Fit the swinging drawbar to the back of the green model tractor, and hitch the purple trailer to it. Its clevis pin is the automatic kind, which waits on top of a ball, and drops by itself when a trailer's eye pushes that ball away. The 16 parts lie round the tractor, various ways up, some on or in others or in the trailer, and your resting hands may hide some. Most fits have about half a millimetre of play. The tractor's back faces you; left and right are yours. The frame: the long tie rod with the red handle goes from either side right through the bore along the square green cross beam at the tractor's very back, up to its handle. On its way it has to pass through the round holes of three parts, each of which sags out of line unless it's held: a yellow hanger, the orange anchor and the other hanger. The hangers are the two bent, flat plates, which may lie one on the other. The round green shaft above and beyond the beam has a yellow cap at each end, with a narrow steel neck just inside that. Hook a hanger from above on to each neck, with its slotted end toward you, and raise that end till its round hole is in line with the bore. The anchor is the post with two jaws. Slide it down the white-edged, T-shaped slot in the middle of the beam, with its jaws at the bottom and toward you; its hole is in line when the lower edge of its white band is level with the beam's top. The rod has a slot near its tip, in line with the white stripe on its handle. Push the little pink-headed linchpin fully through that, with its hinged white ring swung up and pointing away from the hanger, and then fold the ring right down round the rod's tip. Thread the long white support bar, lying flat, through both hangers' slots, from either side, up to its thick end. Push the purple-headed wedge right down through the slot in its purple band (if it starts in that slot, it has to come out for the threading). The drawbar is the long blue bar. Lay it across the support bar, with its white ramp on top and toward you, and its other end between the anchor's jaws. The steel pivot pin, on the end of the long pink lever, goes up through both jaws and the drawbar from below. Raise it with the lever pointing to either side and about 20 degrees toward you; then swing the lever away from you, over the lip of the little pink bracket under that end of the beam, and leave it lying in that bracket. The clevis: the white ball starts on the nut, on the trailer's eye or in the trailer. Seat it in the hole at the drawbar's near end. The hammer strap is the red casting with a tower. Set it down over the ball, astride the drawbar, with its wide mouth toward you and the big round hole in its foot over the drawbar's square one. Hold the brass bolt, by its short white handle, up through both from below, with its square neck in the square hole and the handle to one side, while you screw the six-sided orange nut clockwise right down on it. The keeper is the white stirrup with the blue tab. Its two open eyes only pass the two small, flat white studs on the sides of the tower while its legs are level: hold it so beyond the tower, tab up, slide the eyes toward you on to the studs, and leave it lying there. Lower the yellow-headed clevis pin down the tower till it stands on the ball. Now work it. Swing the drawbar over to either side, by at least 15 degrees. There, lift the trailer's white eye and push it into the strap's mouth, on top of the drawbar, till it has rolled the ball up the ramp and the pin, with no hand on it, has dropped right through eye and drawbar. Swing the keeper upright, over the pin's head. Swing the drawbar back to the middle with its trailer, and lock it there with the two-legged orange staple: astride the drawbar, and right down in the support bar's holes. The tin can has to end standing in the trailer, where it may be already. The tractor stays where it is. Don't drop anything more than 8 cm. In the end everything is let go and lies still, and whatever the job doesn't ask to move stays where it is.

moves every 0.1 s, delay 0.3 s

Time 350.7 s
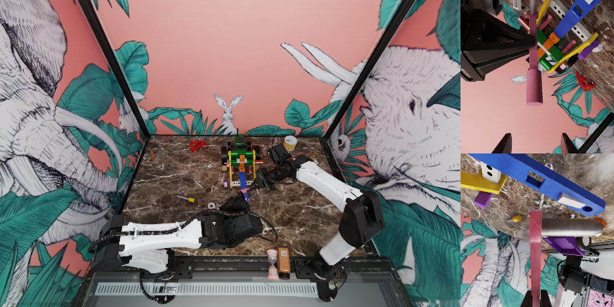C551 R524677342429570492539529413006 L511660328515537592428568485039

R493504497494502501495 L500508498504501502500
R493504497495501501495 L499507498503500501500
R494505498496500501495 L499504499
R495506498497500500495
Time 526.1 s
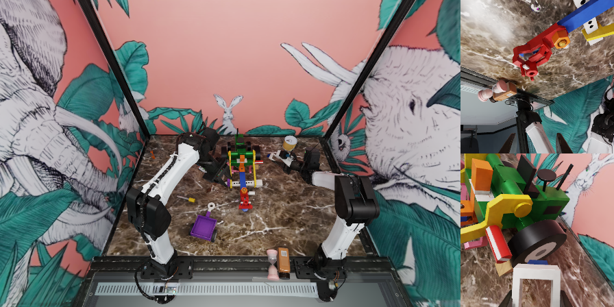C551 R559687392425529559544456578033 L503663341557581485552479583031

R474473458527482494490
R474474458527482495490
R474476459527482495490
R474479460527483496490
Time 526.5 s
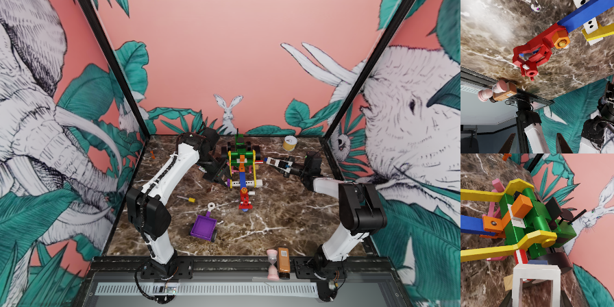C551 R553680381417521551528436572033 L503663341557581485552479583031

R474480460527483496490
R474481460528484497490
R474481461528485497490
R473483462528485498490
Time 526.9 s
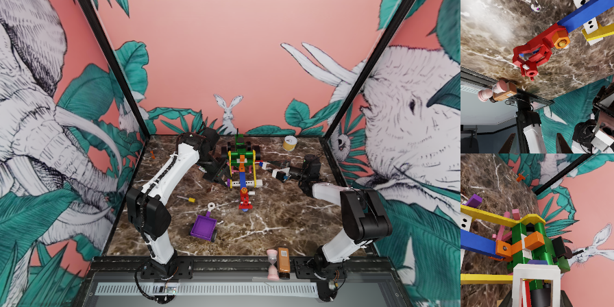C551 R545675372410514542514420558033 L503663341557581485552479583031

R473484463528485498490
R473486464529486499490
R473487464529487499490
R472488465529487500490
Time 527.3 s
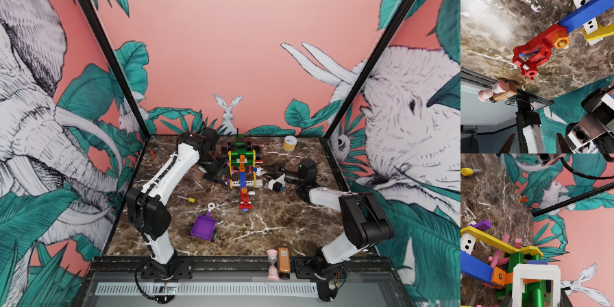C551 R536671362405507530505408538032 L503663341557581485552479583031

R472490467529488501490
R473493470527489501490
R476499474523490501490
R480502479519493501490
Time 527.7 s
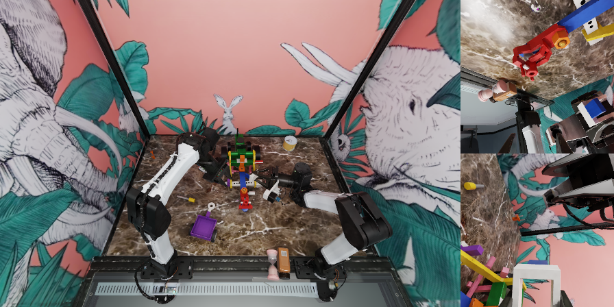C551 R526667353402501518501401513032 L503663341557581485552479583031

R484503484516494501490
R486502487514496501490
R488502490511497501490
R490500492510497501490
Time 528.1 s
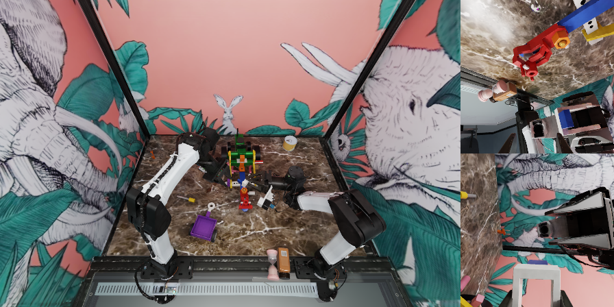C551 R518666346400497507503400491032 L503663341557581485552479583031

R491499493509498501490
R491498494509498501490
R490498494508498501490
R491499495507498501490
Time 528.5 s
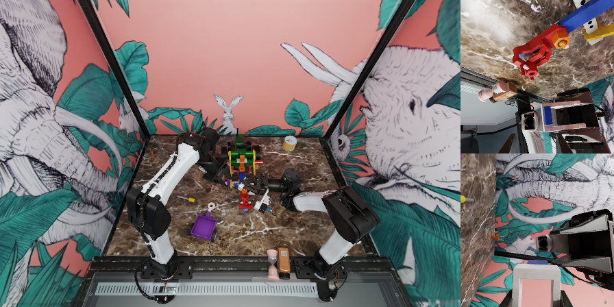C551 R515668344400496502504402482032 L503663341557581485552479583031

R494499497505499500490
R497498498504500500490
R498497498
R499498498
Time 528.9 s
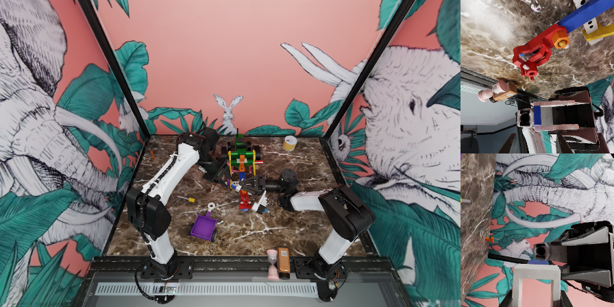C551 R512668342400495499505403476032 L503663341557581485552479583031

R499498498
R499498498
R499498498
R500498499
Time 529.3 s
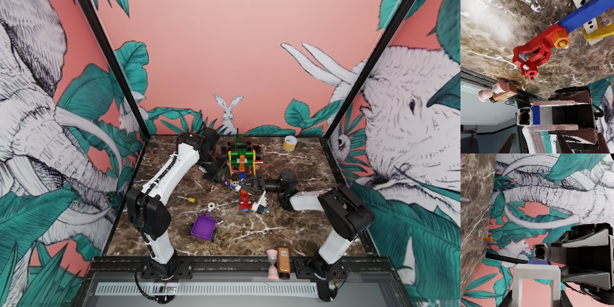C551 R512668342400495499505404474032 L503663341557581485552479583031

hold
R500498500
R500497500
hold
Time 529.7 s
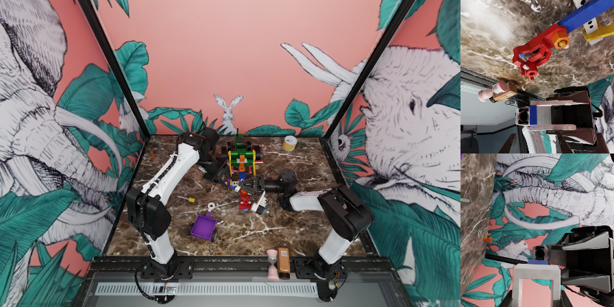C551 R511668342400495499505404473032 L503663341557581485552479583031

hold
hold
hold
hold
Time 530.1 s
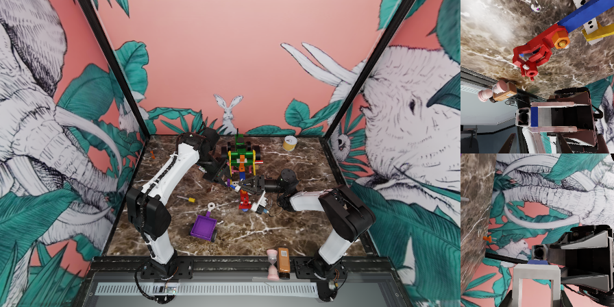C551 R511667342400495499505404473032 L503663341557581485552479583031

L504505498500501501500
L508510497
L509513497500501502500
L509514497
L507512498
L506512499
L506512499
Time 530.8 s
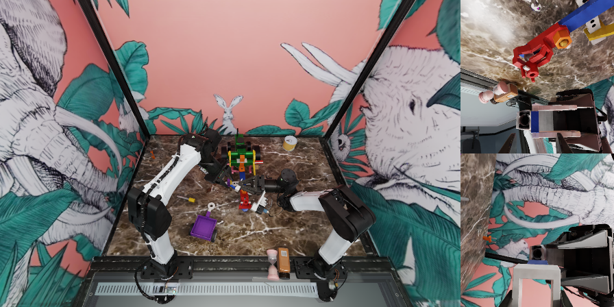C551 R511667342400495499505404473032 L505665340556582484554479582031

L506511499
L506510499
L505508499
L503506500
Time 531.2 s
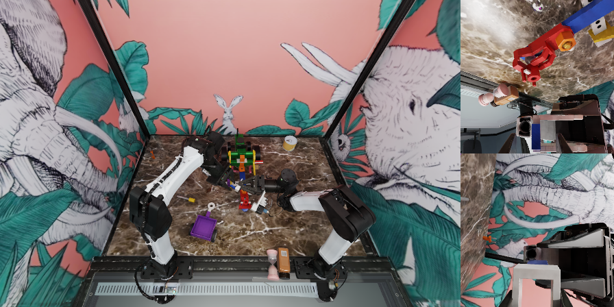C551 R511667342400495499505404473032 L506668339555582484554480582031

L502503500
L501503499
L501503499
L500503498
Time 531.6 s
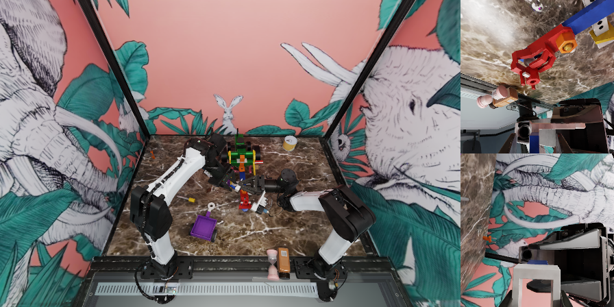C551 R511667342400495499505404473032 L508669339555582484554480582031

hold
hold
L500497499
L500497499
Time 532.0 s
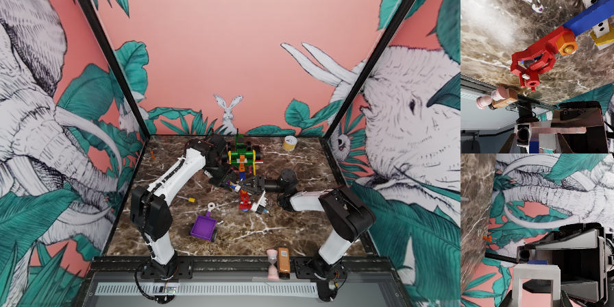C551 R511667342400495499505404473032 L508671339555582484554480582031

L500497499
L500497499
L499498499
hold
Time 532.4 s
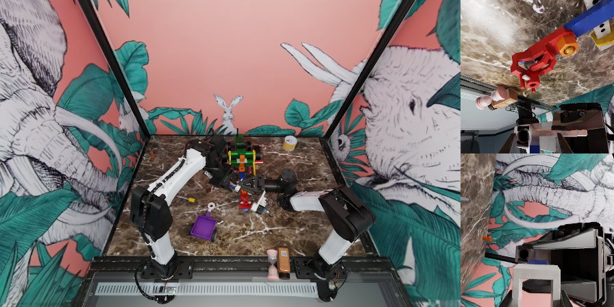C551 R511667342400495499505404473032 L508671339555582484553480582031

hold
hold
hold
L500500500499500501469
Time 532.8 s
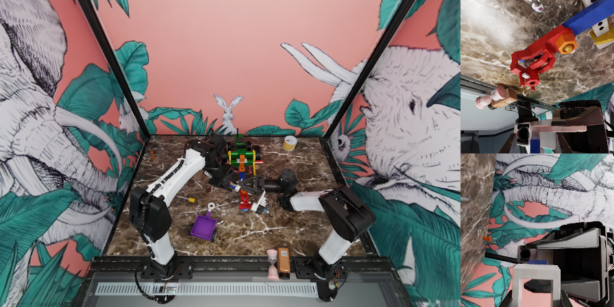C551 R511667342400495499505404473032 L508670339555582485553480582031

L500500500500500501469
L500500500500500501489
L500500500500500500495
L500500500500500500495
L500500500500500500495
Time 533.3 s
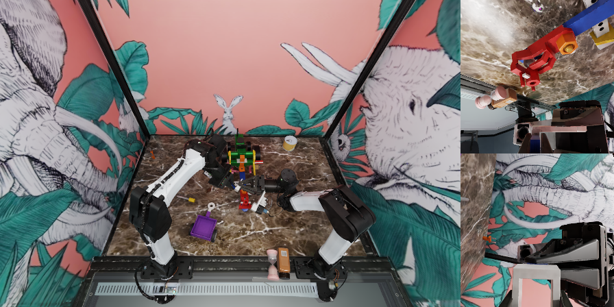C551 R511667342400495499505404473032 L508670339555582485553480582006

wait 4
R501500500500500500518
R501500500500500500518
R501500500500500500516
hold
hold
hold
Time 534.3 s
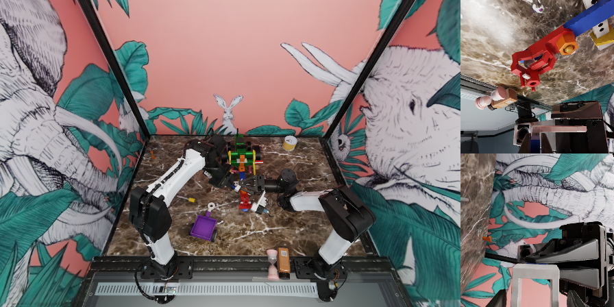C551 R511667342400495499505404473048 L508670339555582485553480582006

R511501500
R521502500
R531504499498500500500
R537507498496500499500
R529510496489499498500
R520513494482499498500
R513516494476499497500
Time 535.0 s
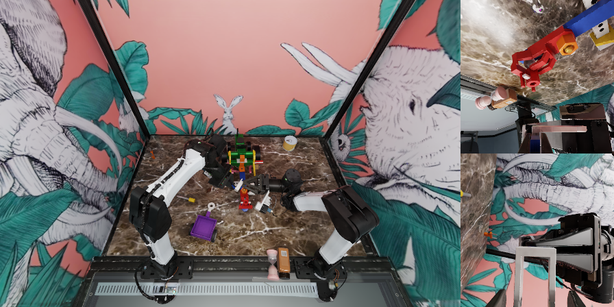C551 R517667343400495501505404474049 L508670339555582485553480582006

R512520495472500497500
R513520498470501496465
R513522498469502496465
R513522497468502495481 L502501502505506499495
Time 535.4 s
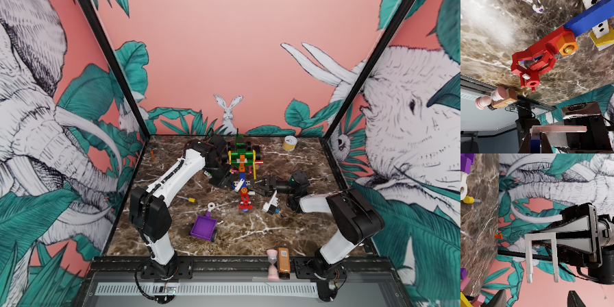C551 R523669343400496502504401487049 L508670339555582485553480582006

R513523497468502495500 L504502503510513499495
R512524497467502495500 L505503504515518498495
R512526496467501495500 L506504506519521498495
R512527495466501495500 L506506509521521498495
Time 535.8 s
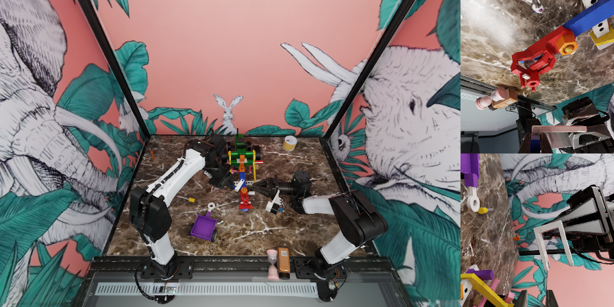C551 R527673343400500505501401512014 L508670339555582485554479581006

R513527495466501496500 L505507510522522498495
R513525494466501496500 L505507510522522498495
R513525493466501496500 L505505511523522498495
R513524493466501496500 L505505511523523498495
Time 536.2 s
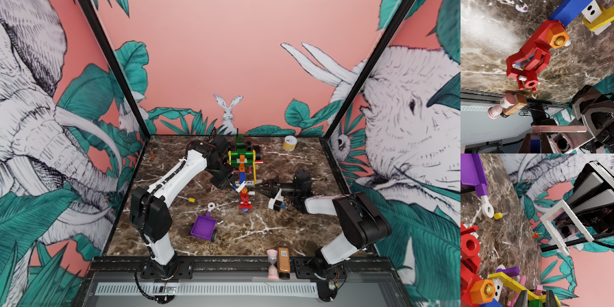C551 R530677344400505507498408538014 L510671339554583486568467566006

R513522493467501496500 L505505511524523498495
R512521494467501497500 L505504511524523497495
R511518494468501497500 L505503511524523497495
R511518494468500498500 L506501511524523497495
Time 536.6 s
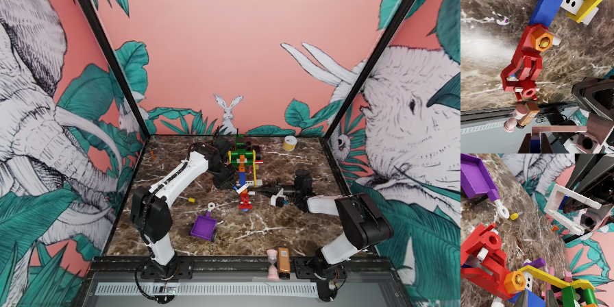C551 R534683344401512508496422563014 L511673340554584489578456544006

R512518493468500498500 L506500512525523497495
R512519493467500498500 L506501511525523497495
R512522492465500498500 L506501511525523497495
R511523490465500498500 L507500512525523496495
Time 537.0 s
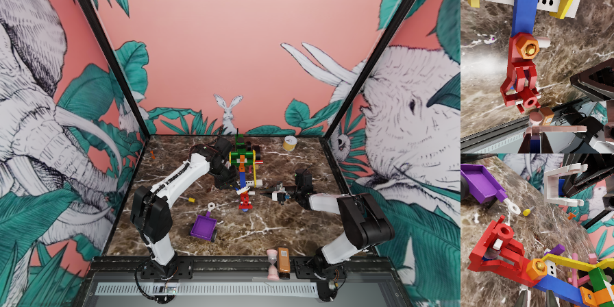C551 R537688344402517508496441581014 L513675341554584492583448518006

R512523489465500498500 L507500513526523496495
R511521488466500499500 L508500513526523496495
R511520488466501499500 L508499512526523496495
R508514487475500500500 L508498513526523496495
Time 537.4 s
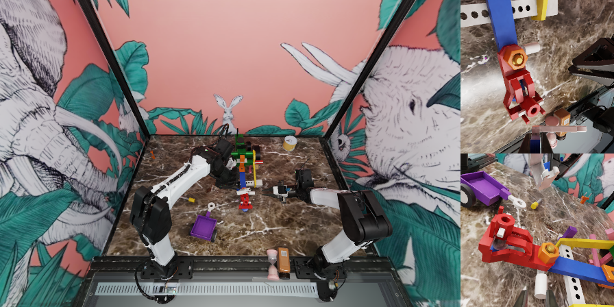C551 R540692345403523505497466594014 L514677342555583495583445490006

R505509487482499502500 L508498513526523496495
R502505489489499502500 L508498513526523495495
R501503492492499503500 L509498513526523495495
R501502494494499503500 L509497512526523495495
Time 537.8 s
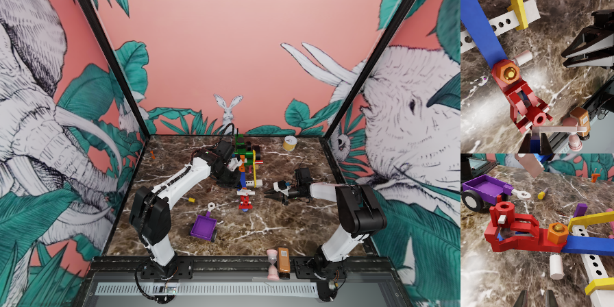C551 R543697345404527502499489599014 L515678344557582498576447463006

R501502494494499503500 L510496512526523495495
R501502495495499503500 L510496512526523494495
R500500497497499502500 L510495512526524494495
L510495512525524494495
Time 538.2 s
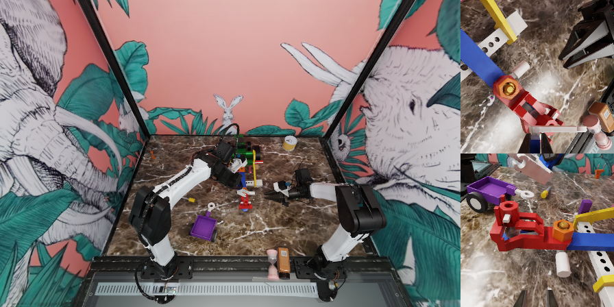C551 R544697343404527500499494600014 L517680346559581501564454439006

L510494512525524494495
L510497511525524494495
L511499510524524494495
L511500510524524494495
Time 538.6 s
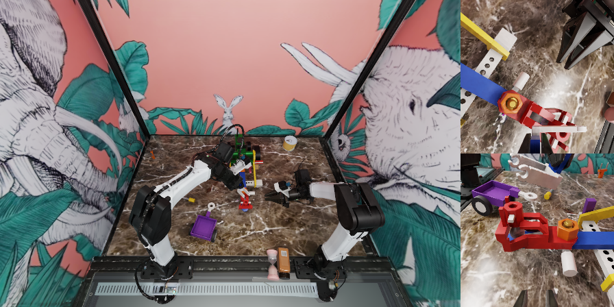C551 R544698342403525499498498600014 L518681347562579504548467419006

L512499511523524494495
L511503510523524494495
L511508510522524495495
L509515507517518496495
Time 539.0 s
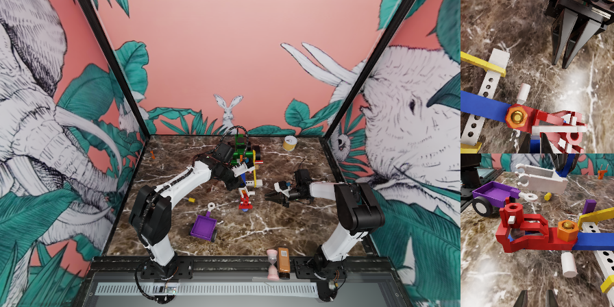C551 R544697342403525498498498600014 L520680348565576505527483405006

L508518506511512497495
L506517505507507497495
L507513505505504497495
L507512505504503497495
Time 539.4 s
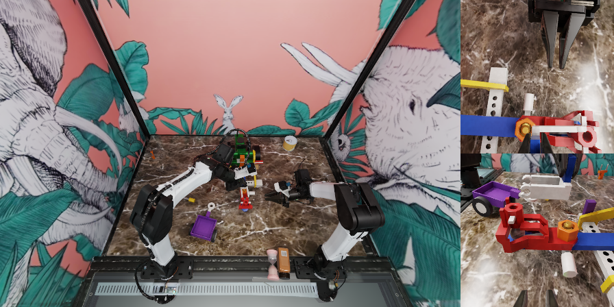C551 R544697342403525498498498600014 L522682349568573504508498400006

L506512505503503497495
L505512505503502497495
L505512504503502497495
L506510504502502497495
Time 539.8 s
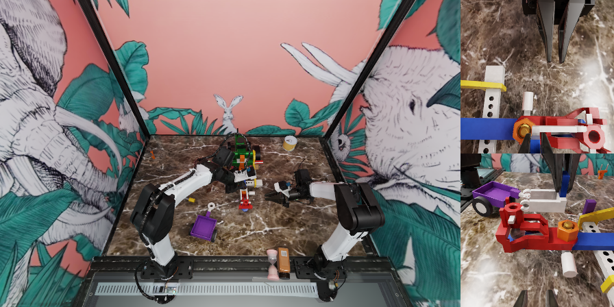C551 R544697342403525498498498600014 L522686349568573504505501400006

L506506505502502497495
L506504505502502497495
L505504505502502498495
L505505504502502498495
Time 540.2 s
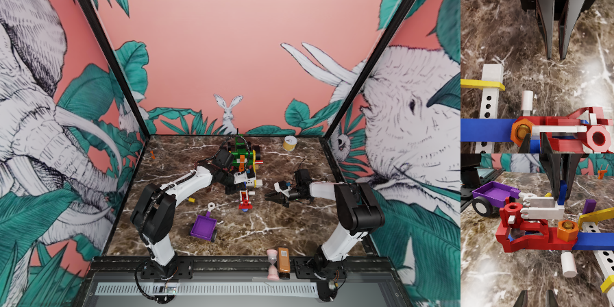C551 R544697342403525498498498600014 L522688349569573505504502400006

L505505504
L504504504
L503502502
hold
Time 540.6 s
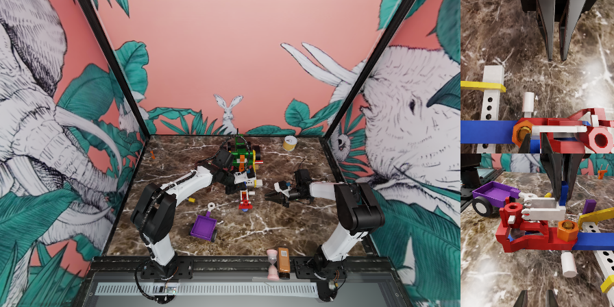C551 R544697342403525498498498600014 L522688349569572505504503400006

hold
hold
hold
hold
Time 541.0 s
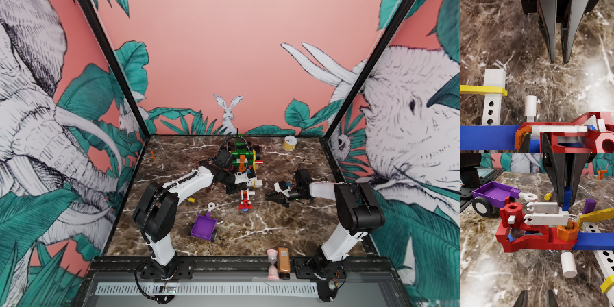C551 R544697342403525498498498600014 L523689350570571505503504400006

L499500497
L500499494
L500499492
L501496494
L500495495
L499495496
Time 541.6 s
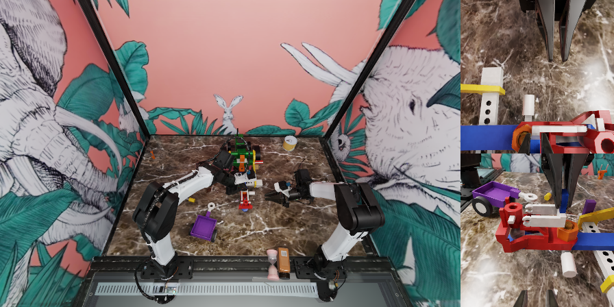C551 R544697342403525498498498600014 L523690349570571504502503400006

L498495496
L498496496
L498495496
L498495497
L498496500
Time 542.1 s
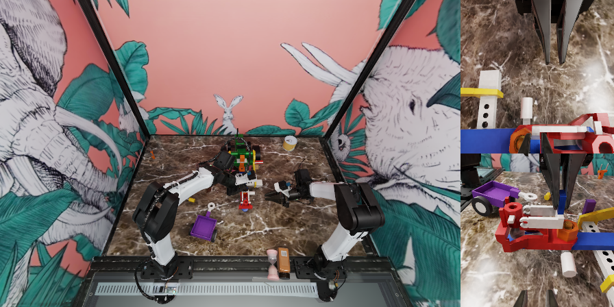C551 R544698342403525498498498600014 L524690348571571504501504400006

L498496502
L498498502
L499499502
L499499502
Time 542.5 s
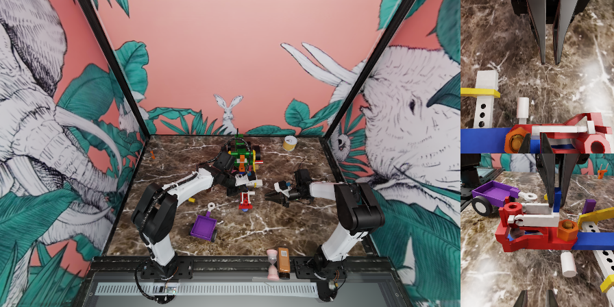C551 R544698342403525498498498600014 L524689347570571504502504400006

L500498501
L500498501
L500498501
hold
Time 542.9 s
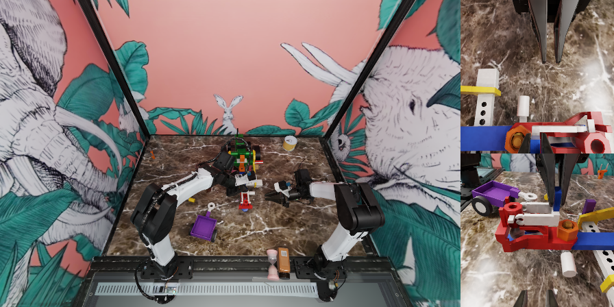C551 R544698342403525498498498600014 L523689347570571504502504400006

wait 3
L501498500
L501498499
L501498498
L501498497
L501499496
L501501496
L500503496
L500504497
L500505497
L500504497
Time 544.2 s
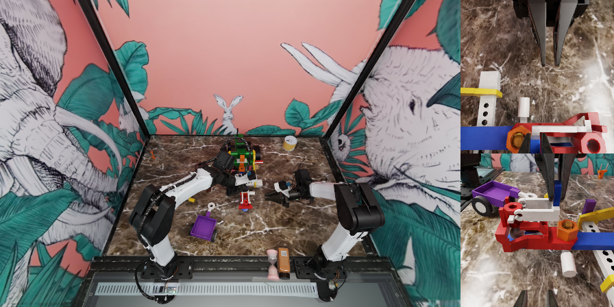C551 R544698342403525498498498600014 L524688347570571505503505400006

L500504497
L500504497
L500504498
L500504497
L500503497
L500502497
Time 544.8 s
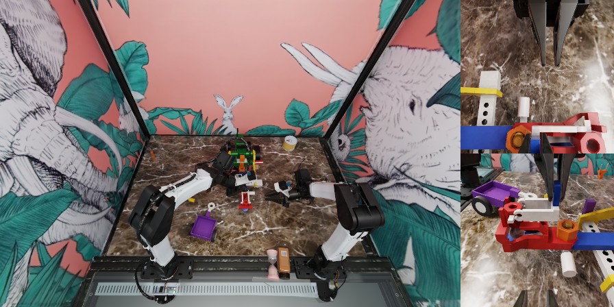C551 R544698342403525498498498600014 L523688347570571506503505400006

L500502498
hold
hold
hold
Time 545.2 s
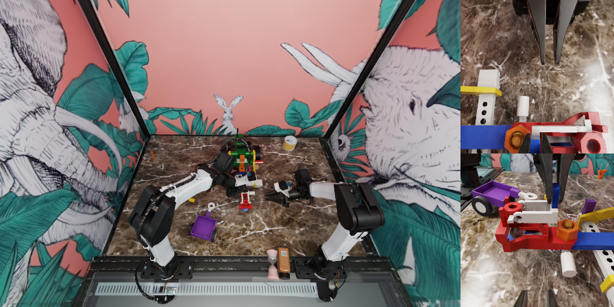C551 R544698342403525498498498600014 L523688347570571506503505400006

L500500497
L500500495
L500501493
L500500492
L500500495
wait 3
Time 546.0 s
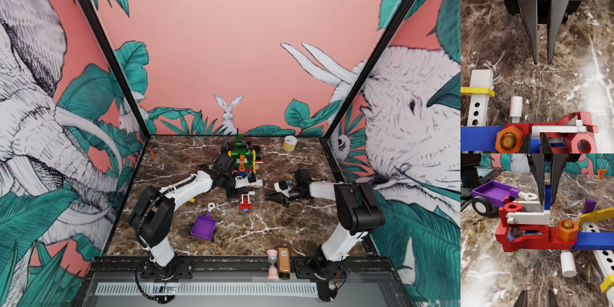C551 R544698342403525498498498600014 L524689344570571504502504400006

L500501500496499500495
L500503501491499500495
L500505502487500500495
L500506502484500499495
L501505500486501499514
